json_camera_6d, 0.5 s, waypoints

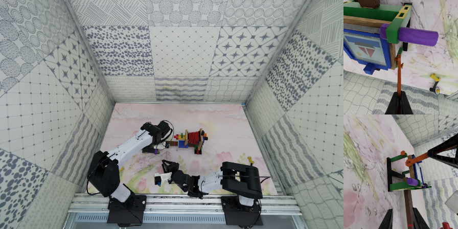R -45 286 808, -65 -36 67, 11 -91 -39, 25. L -153 183 820, -39 35 85, -5 91 -40, 4. Camera 906, 0 -62 -78
{"right": {"position": [-0.045, 0.286, 0.808], "rotation": [-0.751, 0.179, -0.636, 0.112, -0.914, -0.390], "gripper": 0.025}, "left": {"position": [-0.153, 0.183, 0.820], "rotation": [0.920, 0.196, 0.340, -0.046, 0.915, -0.401], "gripper": 0.004}}

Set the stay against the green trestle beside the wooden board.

{"right": {"position": [-0.045, 0.286, 0.807], "rotation": [-0.750, 0.176, -0.638, 0.113, -0.915, -0.386], "gripper": 0.025}, "left": {"position": [-0.152, 0.176, 0.824], "rotation": [0.915, 0.247, 0.317, -0.058, 0.861, -0.505], "gripper": 0.000}}
